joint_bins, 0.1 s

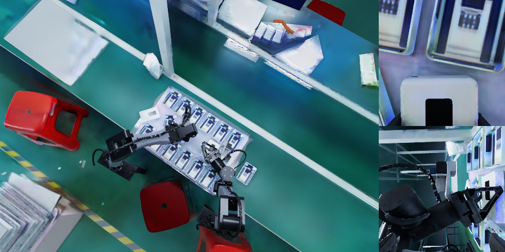R joints 25 100 23 76 -41 90, 301 -53 130, 42 91 -2, -3 -1 -100, 92. L joints -40 109 71 -35 -17 -43, 339 89 21, 40 5 -91, 10 -99 -1, 67. Camera 113 -71 1317, 20 11 -97, 49 -87 0

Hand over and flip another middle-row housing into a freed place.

128 128 128 128 128 128 254 128 128 128 128 128 128 219
